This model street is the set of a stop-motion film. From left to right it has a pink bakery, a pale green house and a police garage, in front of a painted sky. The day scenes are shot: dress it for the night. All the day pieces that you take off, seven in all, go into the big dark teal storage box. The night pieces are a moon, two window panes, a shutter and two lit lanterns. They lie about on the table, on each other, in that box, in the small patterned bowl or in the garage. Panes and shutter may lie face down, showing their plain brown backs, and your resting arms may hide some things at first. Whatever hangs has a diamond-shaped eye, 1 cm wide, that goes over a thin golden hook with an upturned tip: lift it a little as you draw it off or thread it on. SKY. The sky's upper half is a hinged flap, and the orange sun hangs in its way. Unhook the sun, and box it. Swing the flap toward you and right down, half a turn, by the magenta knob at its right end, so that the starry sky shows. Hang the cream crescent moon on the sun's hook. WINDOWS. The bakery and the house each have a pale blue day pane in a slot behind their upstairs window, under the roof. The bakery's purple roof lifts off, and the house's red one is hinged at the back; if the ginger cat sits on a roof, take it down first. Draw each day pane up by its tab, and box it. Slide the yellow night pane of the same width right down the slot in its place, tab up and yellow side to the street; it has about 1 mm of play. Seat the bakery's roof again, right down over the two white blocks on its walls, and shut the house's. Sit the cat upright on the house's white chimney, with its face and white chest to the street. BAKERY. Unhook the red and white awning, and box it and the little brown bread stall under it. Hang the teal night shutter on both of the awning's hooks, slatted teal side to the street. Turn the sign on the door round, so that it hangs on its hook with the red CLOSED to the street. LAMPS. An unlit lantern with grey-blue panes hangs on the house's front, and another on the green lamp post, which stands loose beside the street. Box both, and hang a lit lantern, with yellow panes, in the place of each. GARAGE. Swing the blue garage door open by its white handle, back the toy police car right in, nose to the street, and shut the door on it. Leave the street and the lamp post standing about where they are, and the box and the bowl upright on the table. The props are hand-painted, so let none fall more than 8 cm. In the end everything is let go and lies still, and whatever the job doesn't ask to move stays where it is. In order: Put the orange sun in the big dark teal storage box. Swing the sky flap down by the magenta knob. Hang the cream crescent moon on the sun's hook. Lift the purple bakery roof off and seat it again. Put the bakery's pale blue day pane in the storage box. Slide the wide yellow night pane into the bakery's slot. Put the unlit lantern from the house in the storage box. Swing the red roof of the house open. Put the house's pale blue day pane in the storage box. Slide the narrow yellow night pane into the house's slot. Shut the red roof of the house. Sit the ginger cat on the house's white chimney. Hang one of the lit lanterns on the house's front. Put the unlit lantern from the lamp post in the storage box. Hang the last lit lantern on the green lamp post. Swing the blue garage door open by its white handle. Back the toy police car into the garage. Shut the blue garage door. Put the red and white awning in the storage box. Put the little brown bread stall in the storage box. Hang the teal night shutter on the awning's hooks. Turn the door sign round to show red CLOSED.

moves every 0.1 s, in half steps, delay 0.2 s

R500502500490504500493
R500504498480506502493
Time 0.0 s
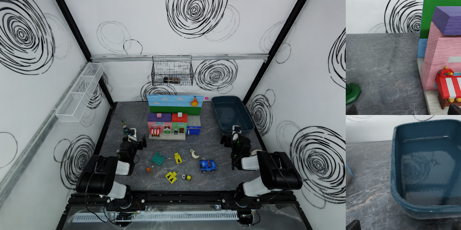C550 R588701379490535593599511506090 L441693371508524597600502492089

R474460512482506500500
R455416528487508497500
R421384540498508492500
R408380540504510491500
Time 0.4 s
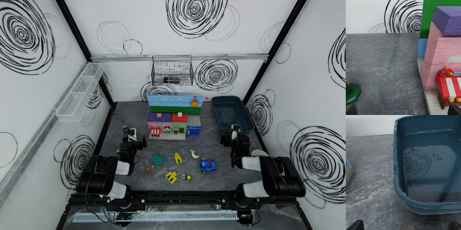C550 R581692382488539591599511508083 L441693371508524597600502492089

R397408534504512489500
R397420536505514487500
R393420537510518490500
R392416540514520491500
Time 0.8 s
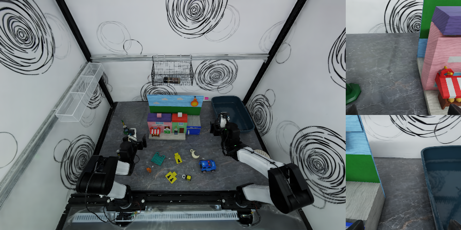C550 R559675388487534593599505512083 L441693371508524597600502492089

R397414536518522496500
R407418534518524500500
R424432529520522506500
R434442524521516510500
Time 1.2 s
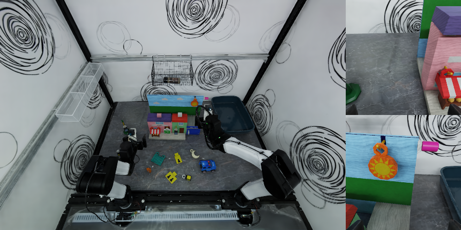C550 R537663394490527596599501510083 L441693371508524597600502492089

R470492523514514507500
R497530525510512506500
R510528539507510505500
R509516551505508505500
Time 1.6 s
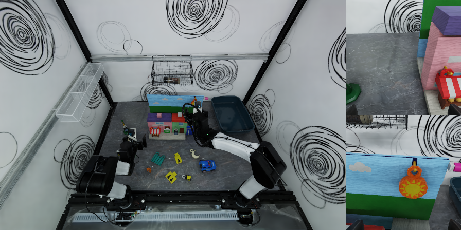C550 R530664397492523597600501508083 L441693371508524597600502492089

R512498545505508505500
R507480533507504505500
R502470518508502507500
R499472513508500507500
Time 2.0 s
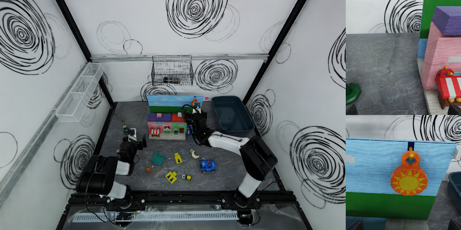C550 R532669402496525597600500504083 L441693371508524597600502492089

R496474511508500507500
R498476511507500505500
R498474511507502505500
R498476511507502505500
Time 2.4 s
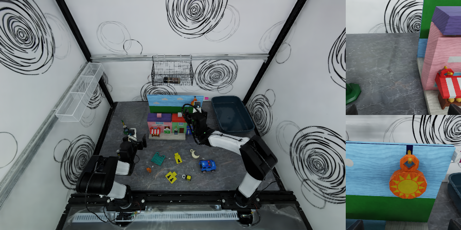C550 R532669402496525597600501504083 L441693371508524597600502492089

R498478509507502505500
R499488506
R501498504
hold
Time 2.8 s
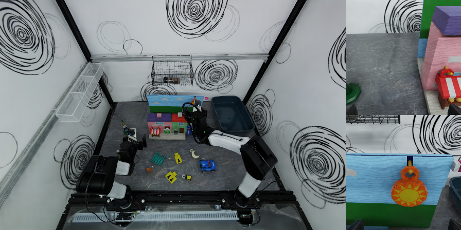C550 R532665403495521598600503504083 L441693371508524597600502492089

hold
hold
hold
hold
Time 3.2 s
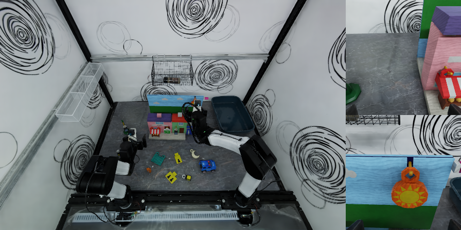C550 R532665404496521598600503504083 L441693371508524597600502492089

hold
R503502516498500498500
R505506534
R505508544
R503516540
R495516532496494499500
R491514526496492499500
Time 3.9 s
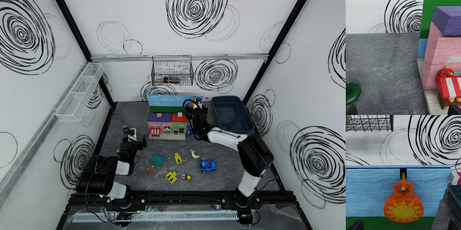C550 R534665411499520598600503501083 L441693371508524597600502492089

R491512524496492499500
R491512524498494498500
R490514521498494498500
R489514515496494499500
